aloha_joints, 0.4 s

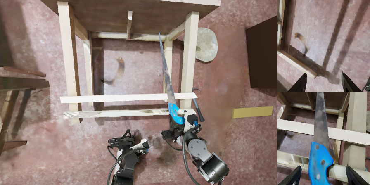R joints 35 85 123 -86 21 21, 289 -95 414, 72 7 -69, 10 -100 0, 76. L joints -22 49 74 -81 0 59, 169 153 282, 53 -22 -82, -84 -21 -49, 57. Camera 463 147 944, -8 -11 -99, -11 -99 12
[-0.389, 0.861, 1.297, -1.405, -0.001, 1.035, 0.62, 0.603, 1.480, 2.146, -1.497, 0.366, 0.363, 0.82]

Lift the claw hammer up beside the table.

[-0.389, 0.861, 1.297, -1.405, -0.001, 1.035, 0.63, 0.240, 1.457, 2.268, -1.595, 0.121, 0.020, 0.83]
